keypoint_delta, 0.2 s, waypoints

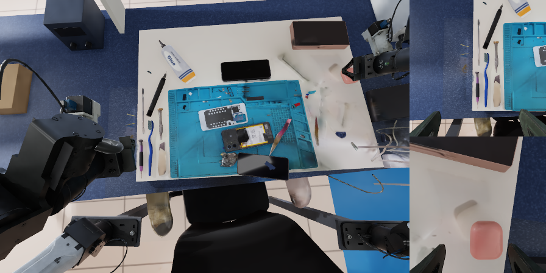R 493 553 351, -6 91 42, 97 -3 22, 73. L -209 406 68, -3 88 48, 100 -1 8, 91. Camera 608, -1 98 22, 100 1 0

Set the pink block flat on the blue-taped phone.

R511502504503499499494501497 L500500500504500501495500499
